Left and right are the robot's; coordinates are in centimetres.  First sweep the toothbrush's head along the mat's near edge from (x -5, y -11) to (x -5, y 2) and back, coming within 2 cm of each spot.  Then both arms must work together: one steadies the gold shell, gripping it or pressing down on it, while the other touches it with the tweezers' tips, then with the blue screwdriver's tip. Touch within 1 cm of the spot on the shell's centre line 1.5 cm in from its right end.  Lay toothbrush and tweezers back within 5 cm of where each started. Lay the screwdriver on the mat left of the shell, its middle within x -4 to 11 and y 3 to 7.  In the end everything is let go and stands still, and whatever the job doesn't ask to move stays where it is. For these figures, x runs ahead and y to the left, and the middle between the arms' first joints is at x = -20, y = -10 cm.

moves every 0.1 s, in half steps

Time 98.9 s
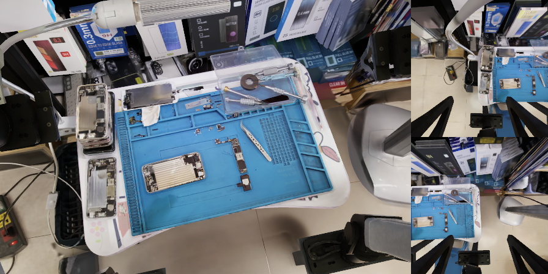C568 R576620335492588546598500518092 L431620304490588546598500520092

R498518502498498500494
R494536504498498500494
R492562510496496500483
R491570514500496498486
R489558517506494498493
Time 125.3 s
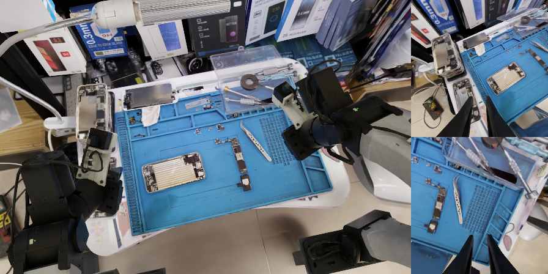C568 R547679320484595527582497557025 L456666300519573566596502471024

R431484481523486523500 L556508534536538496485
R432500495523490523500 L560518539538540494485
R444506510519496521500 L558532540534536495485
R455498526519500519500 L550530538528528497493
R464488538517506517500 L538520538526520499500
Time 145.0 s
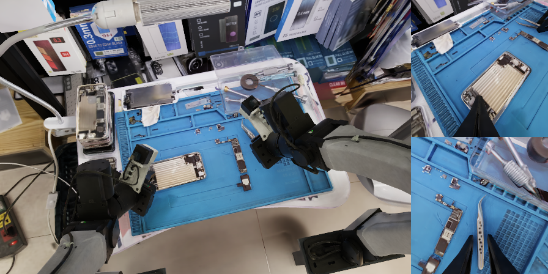C568 R531694324472590534577500563026 L469692305539567563586497449000

R492470508508500508500 L499512486492500500500
R495428518510500510500 L499512486492500500500
R499390530513500511500 L499514486492500500500
R508362542510496508500 L499512486492500500500
R516358545506490504500 L499512486492500500500
R526400535498476496500 L499512486492500500500
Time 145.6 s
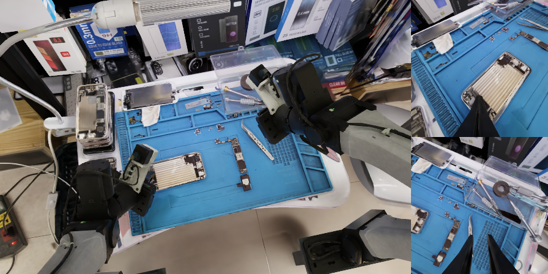C568 R532674335469584544579497562026 L469692305539567563586497449000

R533440525492462492500 L499512486492500500500
R535476520490450490500 L499514486492500500500
R529496525489440488500 L499512486492500500500
R523498527494434490500 L499512486492500500500
R517492531498430494500 L499514486492500500500
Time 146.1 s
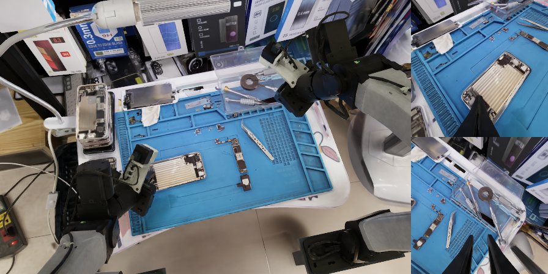C568 R541671345467588536565493576026 L469692305539567563586497449000

R518486535502428498500 L499512486492500500500
R518486535502430498500 L499512486492500500500
R517486533502430500496 L499514486492500500500
R515486531500430500500 L499514486492500500500
R517488531500430502500 L499514486492500500500
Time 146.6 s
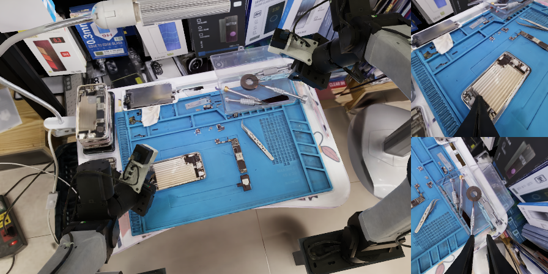C568 R549670358462588526533487593022 L469692305539567563586497449000

R517488527500432502500 L499512486492500500500
R519490523498432502500 L499512486492500500500
R515490517496436504500 L499512486492500500500
R506490500494450506500 L499512486492500500500
R497500486488456509500 L499512486492500500500
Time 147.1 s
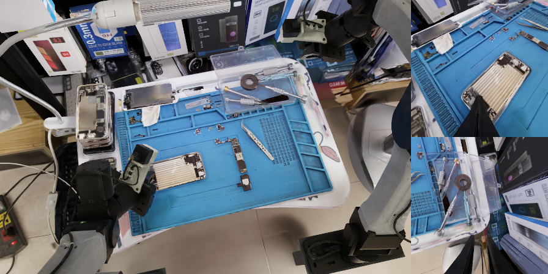C568 R556670372458589518496479598022 L469692305539567563586497449000

R491508480484462509500 L499512486492500500500
R489508484484468509500 L499514486492500500500
R485512475482480509500 L499512486492500500500
R483508467480486511500 L499512486492500500500
R479504469480492511500 L499514486492500500500
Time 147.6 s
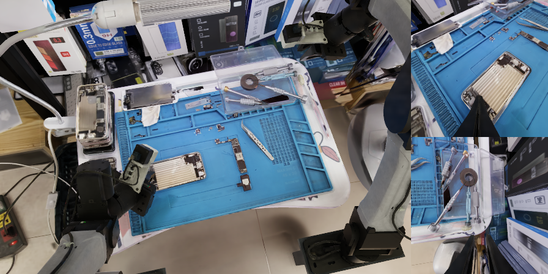C568 R557674373457590510482481597022 L469692305539567563586497449000

R477506471480494511500 L499514486492500500500
R475506471480496511500 L499512486492500500500
R475506471482496511500 L499512486492500500500
R477502471482496511500 L499514486492500500500
R477500473482496511500 L499514486492500500500
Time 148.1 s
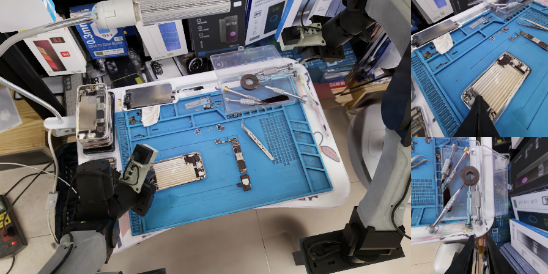C568 R557677373457590507482484597022 L469692305539567563586497449000

R477498473484496511500 L499512486492500500500
R477494473484496511500 L499512486492500500500
R477490473486496511500 L499512486492500500500
R477488473486496511500 L499514486492500500500
R479492473486496509500 L499514486492500500500
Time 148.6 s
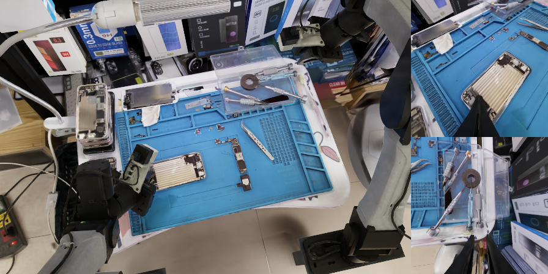C568 R555677372455589505481486597022 L469692305539567563586497449000

R485494477488498507500 L499512486492500500500
R493498482490500504500 L499512486492500500500
R499500488494500502500 L499514486492500500500
R502500494 L499514486492500500500
L499512486492500500500
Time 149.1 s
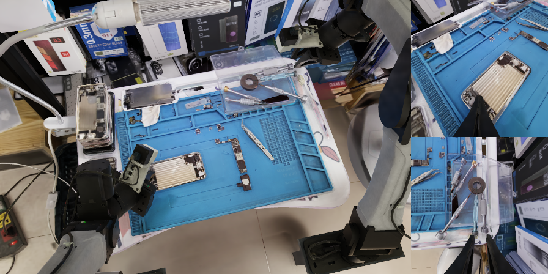C568 R553676370453588500481490598022 L469692305539567563586497449000

L499512486492500500500
L499512486492500500500
L499512486492500500500
R494510498498502498500 L499514486492500500500
R486518495496504498500 L499514486492500500500
R482522493494506498500 L499512486492500500500
R484522493496506498500 L499512486492500500500
R486526495496506498500 L499512486492500500500
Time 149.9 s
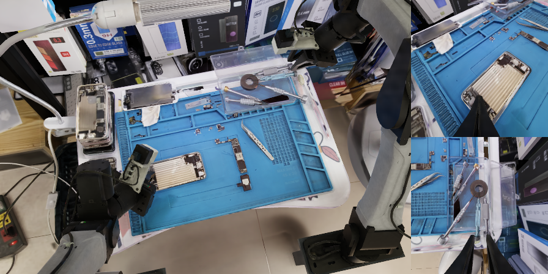C568 R551678368453588497481492598022 L469692305539567563586497449000

R490526498498508498500 L499512486492500500500
R488524503498508498500 L499512486492500500500
R486526501498508498500 L499514486492500500500
R486524501498508498500 L499514486492500500500
R488526501498508498500 L499512486492500500500
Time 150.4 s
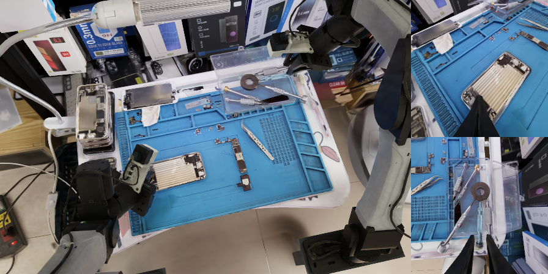C568 R549680367453588496483495598022 L469692305539567563586497449000

R494520504500506498500 L499512486492500500500
R496518506502506498500 L499512486492500500500
R498516506 L499512486492500500500
R498516504 L499514486492500500500
R498514504 L499514486492500500500
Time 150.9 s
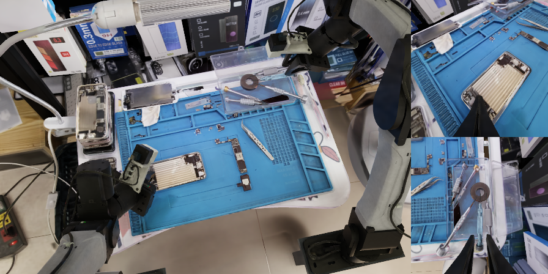C568 R548680367453588496484495599022 L469692305539567563586497449000

R498514504 L499514486492500500500
R500510504 L499512486492500500500
R500506506 L499512486492500500500
R502502504 L499512486492500500500
L499514486492500500500
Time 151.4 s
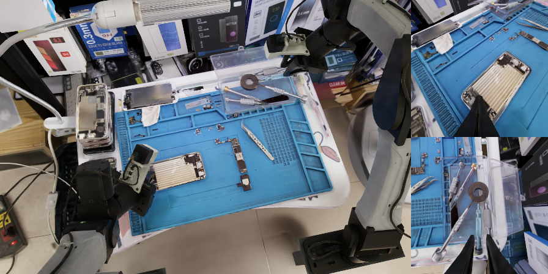C568 R548682367453588498486495599022 L469692305539567563586497449000

L499512486492500500500
L499512486492500500500
L499514486492500500500
R502508498498500498500 L499512486492500500500
R502516496496500498500 L499512486492500500500
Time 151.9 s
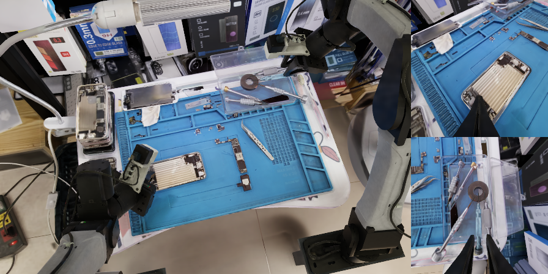C568 R548682367453588498486495599022 L469692305539567563586497449000

R502520494494500500500 L499514486492500500500
R502524494492500500500 L499512486492500500500
R502526496492500500500 L499514486492500500500
R502526496492500500500 L499512486492500500500
R502524496492500500500 L499512486492500500500
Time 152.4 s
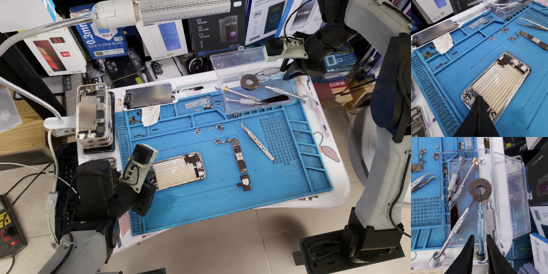C568 R548685366454588495486498599022 L469692305539567563586497449000

R502522496494500500500 L499512486492500500500
R502516498 L499512486492500500500
R500512498 L499514486492500500500
R500510498 L499512486492500500500
R502510498 L499514486492500500500
R502510498 L499512486492500500500
R502510498 L499512486492500500500
R500508498 L499512486492500500500
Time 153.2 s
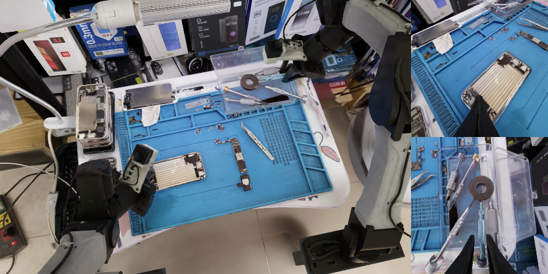C568 R548688366454588493486500599022 L469692305539567563586497449000

R500504498 L499512486492500500500
L499512486492500500500
L499512486492500500500
L499514486492500500500
L499514486492500500500
L499512486492500500500
R500500500500500500478 L499512486492500500500
R500500500500500500478 L499512486492500500500
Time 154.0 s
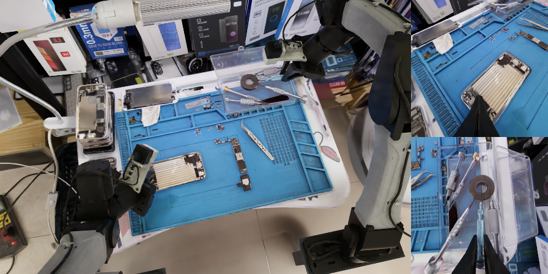C568 R548688366454588493486500599012 L469692305539567563586497449000

R500498500500500500489 L499512486492500500500
R500498500500500500489 L499512486492500500500
R500500500500500500489 L499512486492500500500
R500478502504500500490 L499512486492500500500
R498458506510500502490 L499512486492500500500
R485426485512500501490 L499512486492500500500
R472394465512500501490 L499512486492500500500
R460386446512508497490 L499514486492500500500
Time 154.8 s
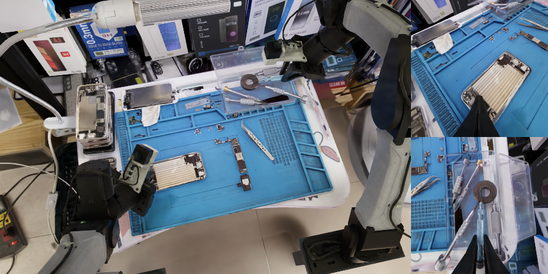C568 R546683363454588495486498599012 L469692305539567563586497449000

R451394434512518493490 L499512486492500500500
R468430445506518494490 L499512486492500500500
R472460453504530490490 L499514486492500500500
R470476457505540486490 L499512486492500500500
R478478465507536486490 L499512486492500500500
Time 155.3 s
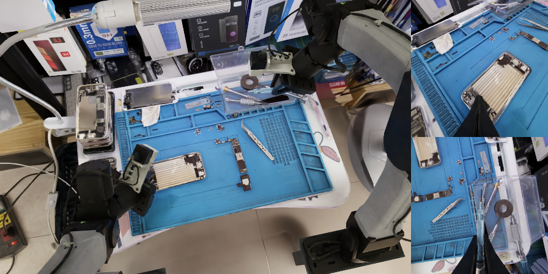C568 R538676348459591496497503600012 L469692305539567563586497449000

R467466467511538487490 L499514486492500500500
R467464471513544487490 L499514486492500500500
R477470479513540487490 L499512486492500500500
R471470471511544487490 L499512486492500500500
R467470469511548487490 L499514486492500500500
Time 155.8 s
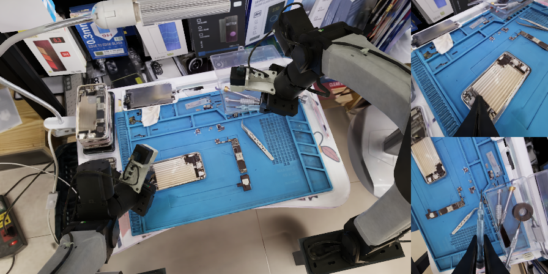C568 R531676337469595501516504599012 L469692305539567563586497449000

R477472477512542489490 L499512486492500500500
R471468471512544489490 L499512486492500500500
R469470467510550490490 L499514486492500500500
R477472477512544491490 L499512486492500500500
R471470467510544494490 L499512486492500500500
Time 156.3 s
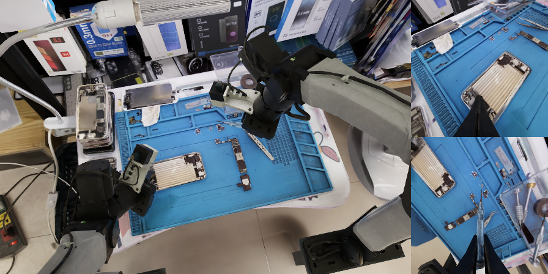C568 R523676326478598504535504593012 L469692305539567563586497449000

R472472461508550492490 L499512486492500500500
R481472471508544494490 L499514486492500500500
R474472459504546494490 L499514486492500500500
R476472453502550492490 L499512486492500500500
R486472465504544492490 L499512486492500500500
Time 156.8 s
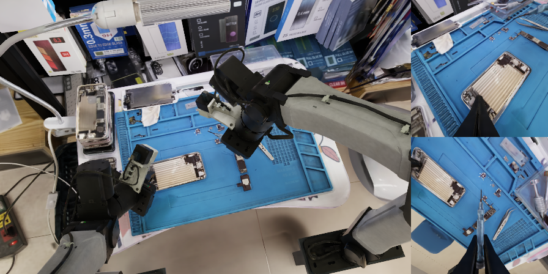C568 R516676315486599505555504583012 L469692305539567563586497449000

R476470457502544492490 L499512486492500500500
R472470457500550492490 L499512486492500500500
R475468473504544494490 L499512486492500500500
R468476463500544494490 L499514486492500500500
R472480461498548492490 L499514486492500500500
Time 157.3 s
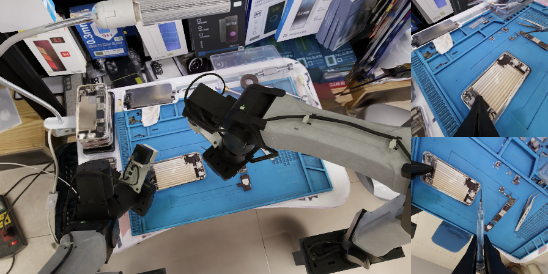C568 R510675304491600502572505569012 L469692305539567563586497449000

R477480469500542492490 L499512486492500500500
R477488471502536494490 L499514486492500500500
R481496479502532496490 L499512486492500500500
R481500483502528496490 L499512486492500500500
R483498489504522498490 L499512486492500500500
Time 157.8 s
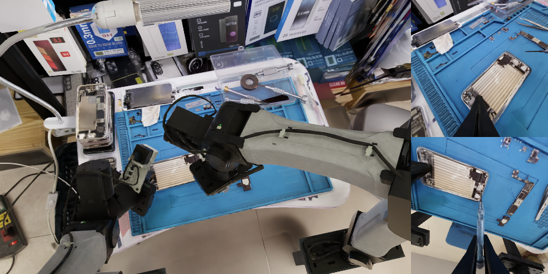C568 R506677297496600499583504556012 L469692305539567563586497449000

R484498497506516502490 L499514486492500500500
R486498503506510504490 L499512486492500500500
R486502505508506504490 L499512486492500500500
R486508505508504504490 L499512486492500500500
R486512503506504504490 L499512486492500500500
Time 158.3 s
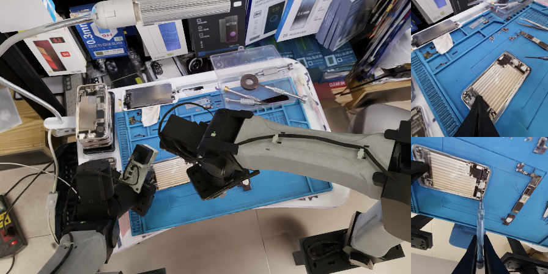C568 R505679294497600498586503551012 L469692305539567563586497449000

R488514505506502504490 L499512486492500500500
R486510507508502504490 L499512486492500500500
R488504507508502504490 L499512486492500500500
R488500509508502504490 L499514486492500500500
R490498510508502504490 L499512486492500500500
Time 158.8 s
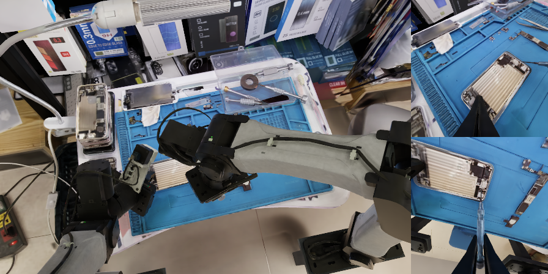C568 R505681294498600498586503550012 L469692305539567563586497449000

R492496510508502504490 L499512486492500500500
R492496510506502504490 L499512486492500500500
R492496510506502504490 L499512486492500500500
R494496510506500502490 L499512486492500500500
R496496508506500502490 L499514486492500500500
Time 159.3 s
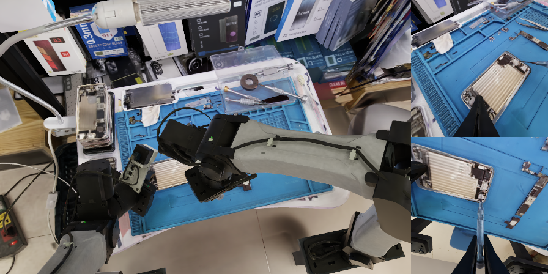C568 R504681294497600499587504550012 L469692305539567563586497449000

R496496506 L499512486492500500500
R498496504 L499512486492500500500
R498496502 L499512486492500500500
R498496502 L499514486492500500500
R498496502 L499512486492500500500
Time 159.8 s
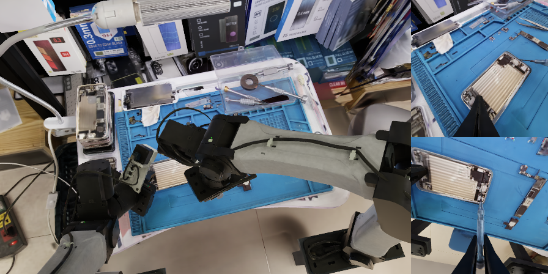C568 R504681295497600501587503550012 L469692305539567563586497449000

L499512486492500500500
L499512486492500500500
L499514486492500500500
L499514486492500500500
L499512486492500500500
L499512486492500500500
L499512486492500500500
R500504498500500498490 L499514486492500500500
R500512496498500496490 L499512486492500500500
R502516496498500494490 L499512486492500500500
R502516496498500494490 L499512486492500500500
R502522496498500492490 L499512486492500500500
R504524496496500490490 L499514486492500500500
R504528496496500490490 L499512486492500500500
R504524496496500492490 L499512486492500500500
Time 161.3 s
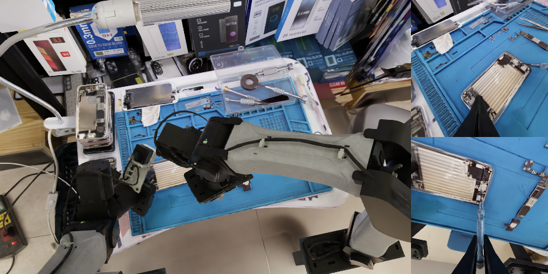C568 R504684294500600499586500550012 L469692305539567563586497449000

R502516498498500494490 L499512486492500500500
R502512498 L499512486492500500500
R502512498 L499512486492500500500
R502512498 L499514486492500500500
R502512498 L499514486492500500500
R502512498 L499512486492500500500
R502512498 L499512486492500500500
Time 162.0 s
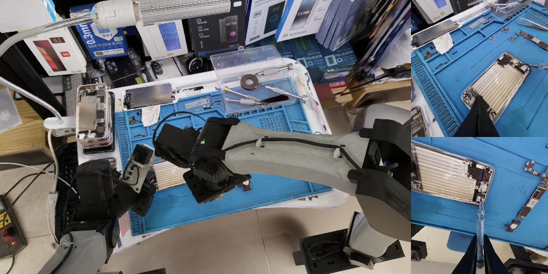C568 R504684294501600500586500550012 L469692305539567563586497449000

R504510496 L499512486492500500500
R504508498 L499514486492500500500
R504506498 L499512486492500500500
R504504498 L499512486492500500500
R504502498 L499512486492500500500
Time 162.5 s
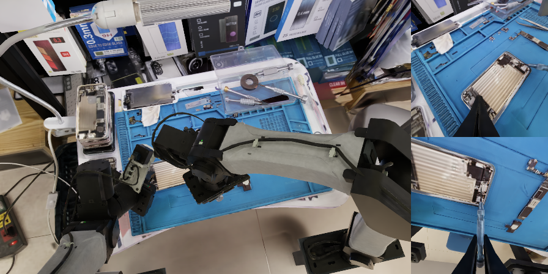C568 R504686294502600499586499550012 L469692305539567563586497449000

R504502498 L499512486492500500500
R504502498 L499512486492500500500
R504502498 L499512486492500500500
L499514486492500500500
L499512486492500500500
L499512486492500500500
L499514486492500500500
L499512486492500500500
L499512486492500500500
R500486498500502504490 L500498498500500502500
R496474500502502510490 L500482510506500502500
R494456500505502514490 L499456518520500503500
R492438502507500518490 L495430526532498505500
R494420502507500518490 L485406525540498504500
R498406500507498516490 L475384529548500504500
R496416498509494514490 L459374528546502504514
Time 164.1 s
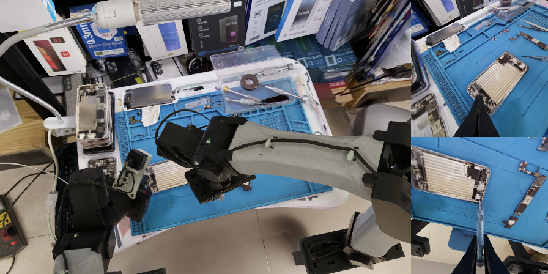C568 R505681294499600501587501550012 L465688301534566567589502453001

R486426499509490514490 L451376516538506502505
R482438499511488514490 L452376512532512503500
R470448495513478515490 L453368514528510505500
R462454496517470517490 L455368514524508509508
R458454502519470519490 L463378514525506511509
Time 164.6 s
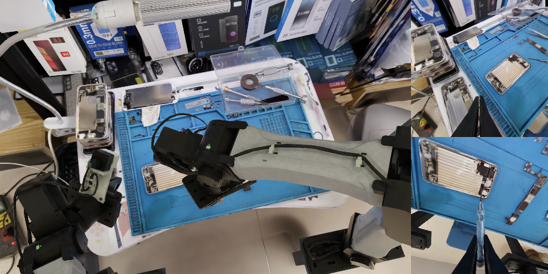C568 R504678291498600501583502555012 L454678298529567568592500460003

R446458506523464525490 L459382516519498513515
R434462509527460529490 L453384516513488515510
R426468507529454533490 L439380521509480520514
R424472505529450533490 L427382521505472522510
R426476507529450533490 L421390517499468518515
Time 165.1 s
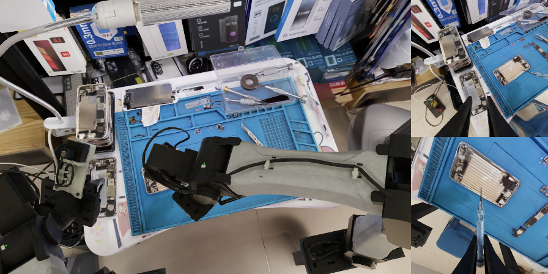C568 R496680288488599507566502575012 L445665294518575564596500472029

R424474507530450535490 L419396516495464516510
R420474505528450537490 L419398514495462512515
R418472504526450539490 L419398514495460512510
R416470504524450541490 L417398514497458512514
R416470504522454539490 L419398516499460512510
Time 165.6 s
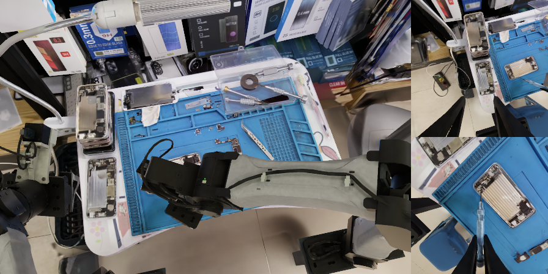C568 R488683287474596511543502590012 L433655292505587549600497495052

R428466503518464535490 L437414519505470512505
R436480501515472531490 L449426520511476512505
R446494498511476528490 L457432522515482511505
R450502498509480524490 L455430528517484513500
R452498498507482524490 L455430534521486517500
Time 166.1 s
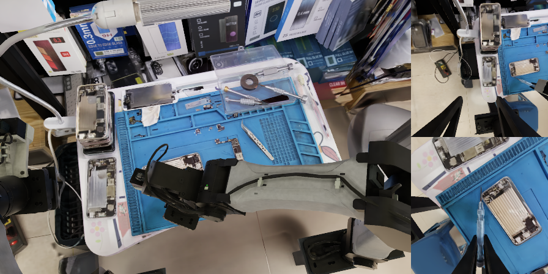C568 R484687287466593512532499595012 L428651289502592540600494508060

R452492500505486522490 L464436538523490517500
R456488500505488522490 L466440538525492519500
R458486500505490520490 L468440539527496519500
R462488502505492520490 L468438541529496519500
R464488502505492518490 L468438543529498519500
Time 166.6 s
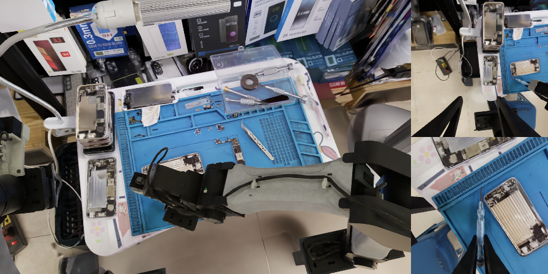C568 R483691287464593511529500596012 L427649289500592539599495511060

R464490502505492518490 L470444541529498519500
R464484500505494518490 L476460535525498515500
R464478502505494518490 L481472529521500511500
R464474502503494518490 L487476523516500509500
R464472502503494518490 L491482518512502505500
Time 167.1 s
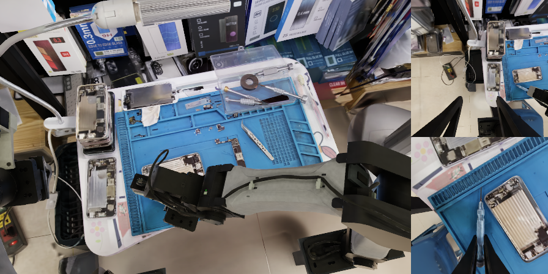C568 R483692287463592512529500596012 L424645292495588547599500512060

R466472501503494516490 L495488512508502504500
R468474501503494516490 L498494506
R470476501503494514490
R476478501503496512490
R482480501502496508490
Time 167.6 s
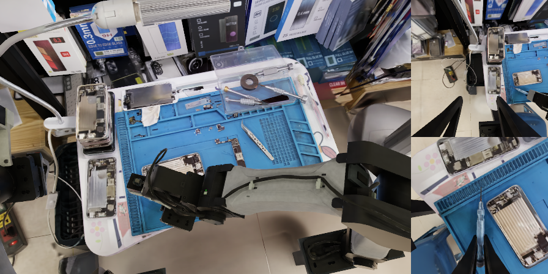C568 R480691287459591511527500596012 L423643293494587550599501512060

R488484501502498506490
R490484500
R492486500
R492486500
R492486500
R494488502
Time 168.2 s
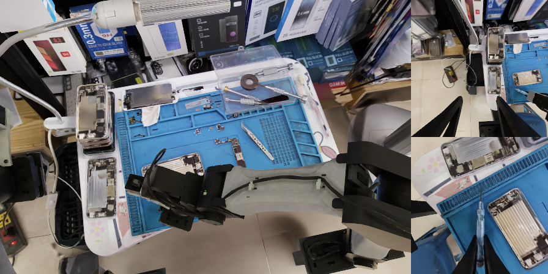C568 R479691286458590511526500597012 L423643293494587550599501512060

R496490502
R498492502
R498492502
R500494502
hold
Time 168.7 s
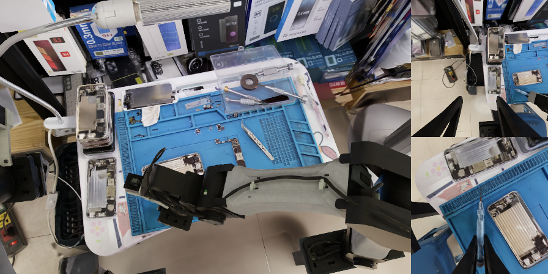C568 R478689287457589511526500597012 L423643293494587550599501512060

hold
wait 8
R502512500
R502524500
R502532502
R504542500
